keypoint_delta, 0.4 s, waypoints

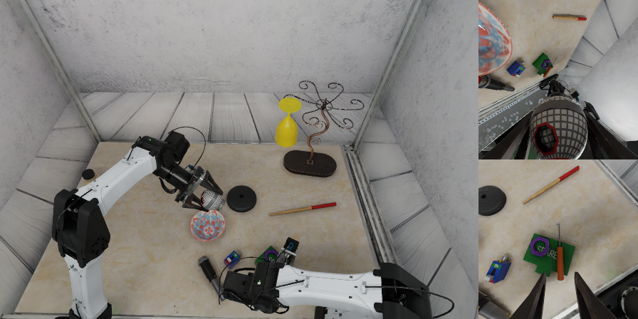R 114 784 267, 30 78 56, 88 0 -47, 41. L -84 671 435, 79 52 -32, 61 -71 35, 64. Camera 895, 0 75 66, 100 1 0

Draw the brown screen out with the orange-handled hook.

R512570521506502496497501499 L500500500494508496506493504
